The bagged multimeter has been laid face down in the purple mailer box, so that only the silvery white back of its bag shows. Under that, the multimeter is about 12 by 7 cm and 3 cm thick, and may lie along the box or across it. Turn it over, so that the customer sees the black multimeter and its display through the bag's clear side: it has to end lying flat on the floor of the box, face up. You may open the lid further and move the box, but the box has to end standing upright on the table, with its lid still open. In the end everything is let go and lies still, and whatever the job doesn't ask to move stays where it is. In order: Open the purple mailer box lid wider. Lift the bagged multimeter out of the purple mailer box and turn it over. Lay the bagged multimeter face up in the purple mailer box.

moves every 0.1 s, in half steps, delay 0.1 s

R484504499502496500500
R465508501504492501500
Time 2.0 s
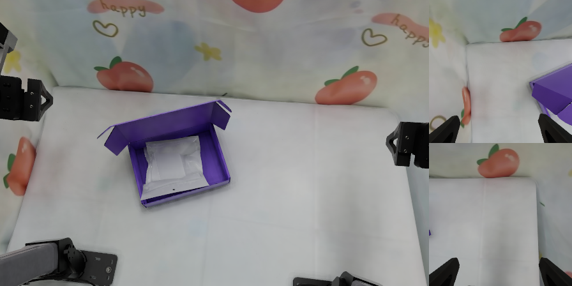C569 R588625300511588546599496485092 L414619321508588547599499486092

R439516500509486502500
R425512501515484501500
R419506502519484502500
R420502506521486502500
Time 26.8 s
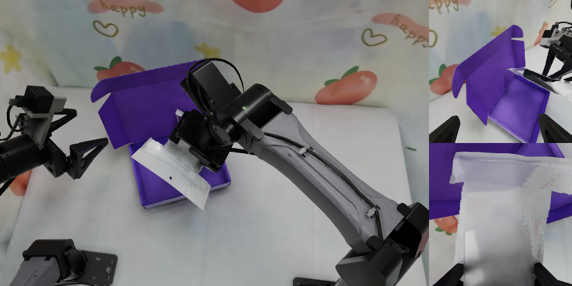C569 R486652305457590502577539450068 L443626306566545560570492429092

R544420466461534541490 L595472475537542472500
R542416467464534542490 L595472475537540472500
R538416468466532544490 L593472475537538472500
R521424473477522537490 L566466482532528475500
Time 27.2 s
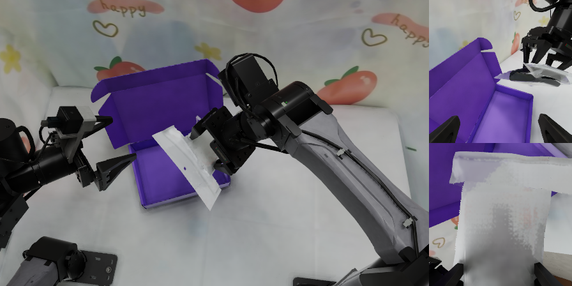C569 R495647301443582494559535427068 L459630301584529546550496413092

R520426478479522539490 L564466485532524475500
R522426479478522541490 L570468484532526475500
R522432479481518537490 L562476481526524478500
R527428480483518538490 L562478485526524478500
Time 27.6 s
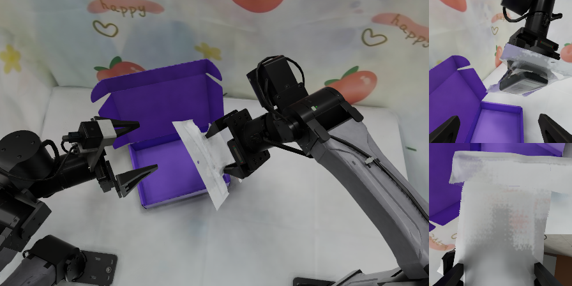C569 R500644300433574491545530416068 L469630296592517535535501406092

R526428478482518540490 L569482488528524476500
R524434477483516536490 L563484487524522479500
R528432478481516539490 L566486484526524476500
R528432476482516540490 L567478486527522474500
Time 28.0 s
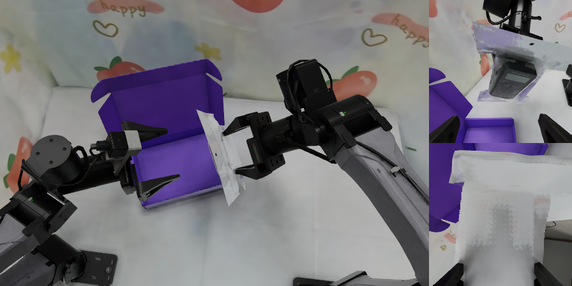C569 R505641298424565491533526409068 L479634296597510524524504403092

R530438476483514538490 L564476483529522474500
R525438474485512536490 L556474483528520476500
R520438476489508535490 L544468485526516476500
R518442476490506533490 L540470484524516477500
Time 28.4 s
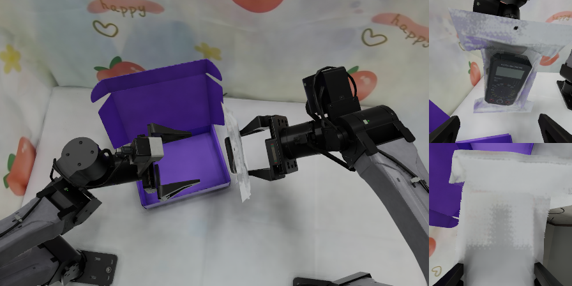C569 R511640297417555493521519404068 L489637295599502513513511401092

R514444479491504528490 L534476485518514480500
R510446478493502526490 L526476487517512482500
R506448478495502524490 L518474486513510485500
R505452476496502521490 L516476487512510487500
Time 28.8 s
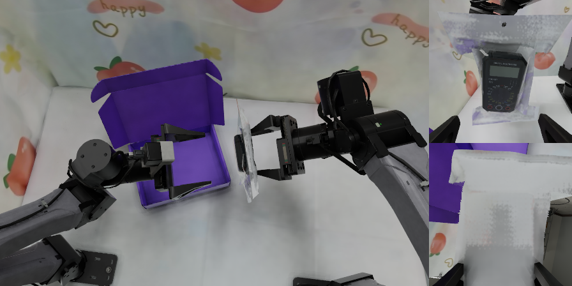C569 R513639296413549493517516403068 L493638294600496509509516402092

R505452476496502521490 L518480486510510488500
R508450478498502521490 L520482486510512490500
R508450480498502521490 L522482485510512490500
R506452480498500519490 L518476486510512488500
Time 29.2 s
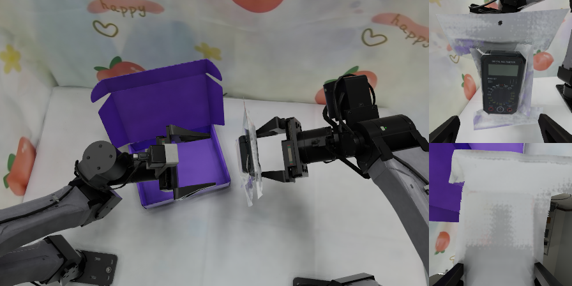C569 R515638296411546494514514402068 L496639294600495506507517402092

R502454479499500516490 L514472487510510488500
R500456478499498516490 L510468490510508490500
R500458478499498515490 L506466491508506490500
R498456480499498515490 L506470491507506493500
